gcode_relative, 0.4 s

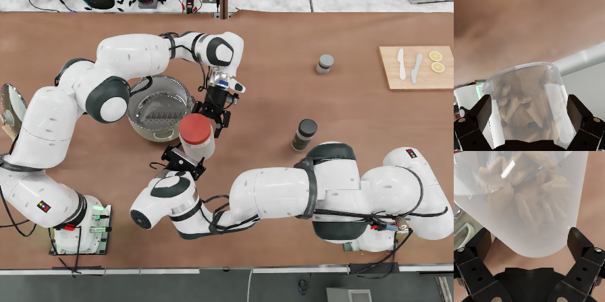R 194 118 152, 78 -29 -55, -49 -84 -25, 88. L 262 74 154, -81 29 -51, -47 -84 26, 88. Camera -223 -5 1148, 39 0 -92, 0 -100 0

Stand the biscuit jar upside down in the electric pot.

T1 G91 G1 X7.2 Y-0.4 Z46.5 A-2.5 B-4.6 C3.2 S87.9
T2 G91 G1 X2.7 Y3.5 Z42.6 A2.1 B4.0 C2.7 S88.0
